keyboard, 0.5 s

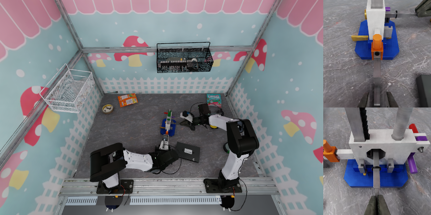R 142 797 496, -83 54 15, 17 -2 99, 5. L 25 815 353, 16 50 85, 98 0 -18, 22. Camera 876, 0 78 63, 100 0 0

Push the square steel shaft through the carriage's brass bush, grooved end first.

R> a18 f1 w3 e1 x5
